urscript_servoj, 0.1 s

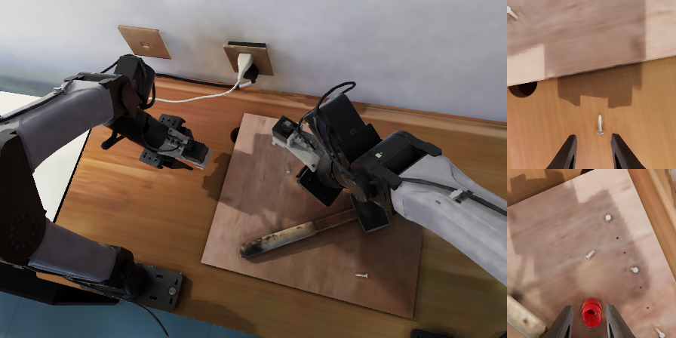R joints 48 99 70 -36 -6 -15, 257 6 90, 19 38 -91, 90 -44 1, 34. L joints 4 95 54 -52 29 107, 258 251 39, -2 -47 -88, -98 20 -8, 35. Camera 50 -1 709, 29 17 -94, 22 -97 -11
servoj([0.8299, 1.7274, 1.2297, -0.6360, -0.1082, -0.2703]) # right
rq_move(162) # right
servoj([0.0665, 1.6548, 0.9413, -0.9001, 0.5007, 1.8726]) # left
rq_move(159) # left

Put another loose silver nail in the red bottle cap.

servoj([0.8912, 1.7078, 1.1476, -0.3853, 0.0059, 0.0027]) # right
rq_move(160) # right
rq_move(161) # left
